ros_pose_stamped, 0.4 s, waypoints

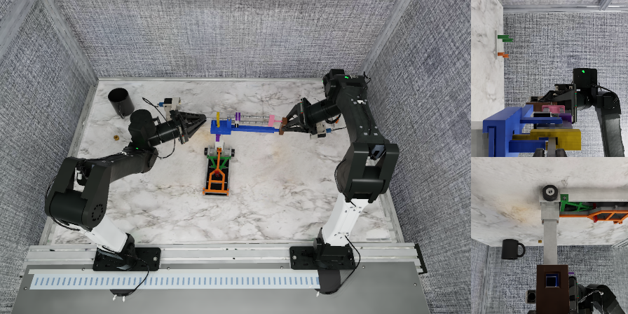R 367 -190 204, 4 75 -66, -100 5 0, 20. L 381 72 221, 43 -90 -1, -1 -2 100, 8. Camera -144 -15 923, 48 -2 -87, -1 -100 2
right_pose: {position: {x: 0.3674, y: -0.1903, z: 0.2038}, orientation: {x: -0.628, y: 0.661, z: 0.284, w: 0.298}}
right_gripper: {position: 0.0198}
left_pose: {position: {x: 0.3807, y: 0.0716, z: 0.2211}, orientation: {x: 0.694, y: 0.151, z: 0.160, w: 0.685}}
left_gripper: {position: 0.0080}

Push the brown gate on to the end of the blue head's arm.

right_pose: {position: {x: 0.3674, y: -0.1883, z: 0.2058}, orientation: {x: -0.633, y: 0.657, z: 0.279, w: 0.299}}
right_gripper: {position: 0.0000}
left_pose: {position: {x: 0.3808, y: 0.0716, z: 0.2207}, orientation: {x: 0.694, y: 0.150, z: 0.160, w: 0.686}}
left_gripper: {position: 0.0078}
